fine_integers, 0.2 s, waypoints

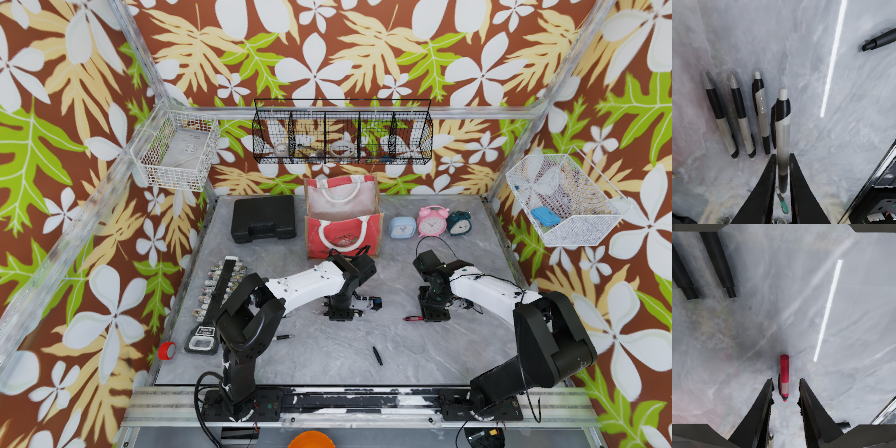R 231 -210 38, -1 1 -100, -100 -4 1, 28. L 226 51 60, -1 1 -100, -100 2 1, 10. Camera -105 63 901, 62 0 -78, 0 -100 0
23125,-21011,3762,22695,-21715,-191,2788,22624,5082,6001,-21991,22433,227,978

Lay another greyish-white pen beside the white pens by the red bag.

22975,-20956,3813,22648,-21691,-95,2904,22622,4082,3801,-22158,22278,234,30
